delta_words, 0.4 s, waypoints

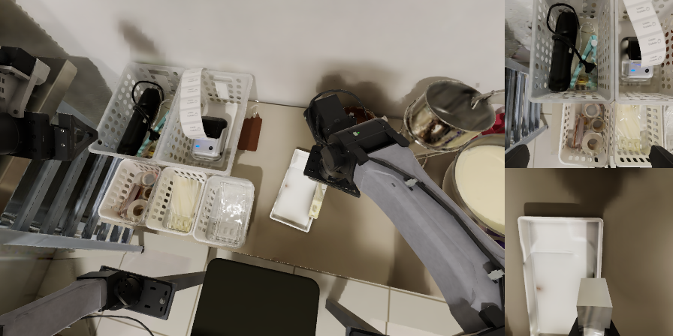R 117 562 192, 4 98 19, 93 3 -36, 14. L -355 352 212, 10 86 50, 98 0 -19, 92. Camera 671, -9 93 35, 100 10 0

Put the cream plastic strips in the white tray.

R left 6 down 18 near 3 cw 2 tipright 2 close 6
